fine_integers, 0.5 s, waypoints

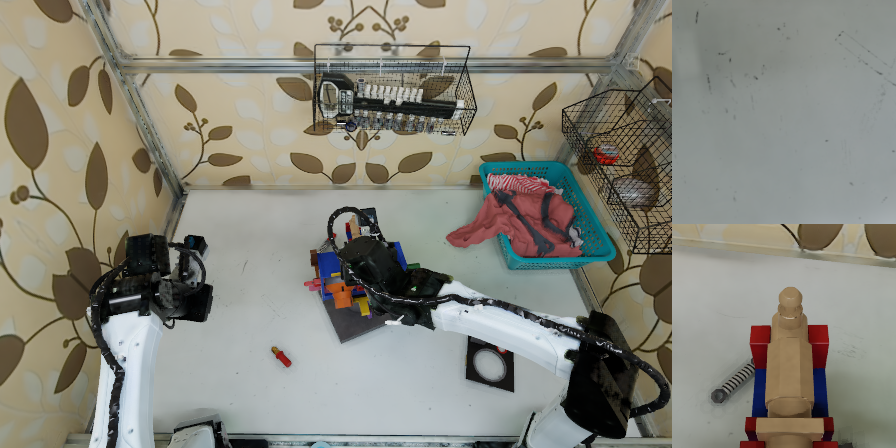R 351 18 234, 86 19 -47, 19 -98 -4, 64. L 242 333 213, 46 -6 -89, -14 -99 -1, 18. Camera -120 54 893, 63 2 -78, 1 -100 -2
35134,1764,23433,-25782,-2164,-15356,6368,24202,33293,21295,30147,-2215,7404,1796

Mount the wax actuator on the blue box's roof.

34051,1009,19909,-26922,-3109,-14283,2328,24175,33296,21285,30171,-2207,7386,1727
